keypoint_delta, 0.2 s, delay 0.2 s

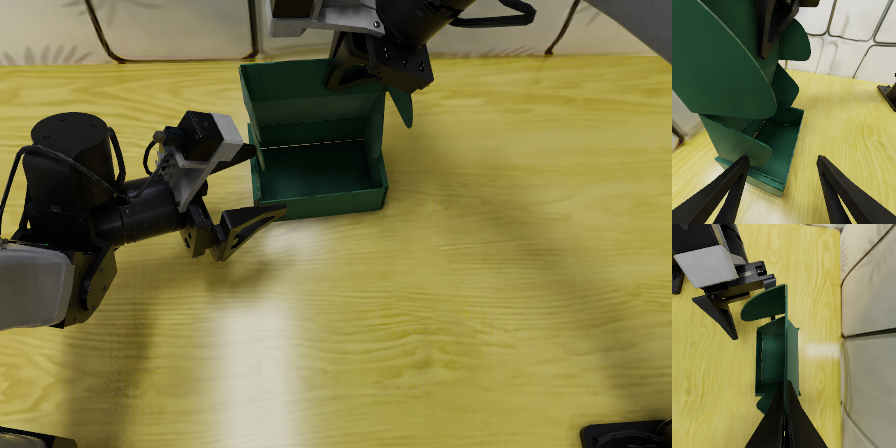R 25 454 362, -53 84 -2, -14 -6 99, 2. L -49 541 297, 87 26 42, 44 -1 -90, 74. Camera 642, 5 91 42, 100 -6 0

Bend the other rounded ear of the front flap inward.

R500500500499500504501500495 L485472474498497531471498525
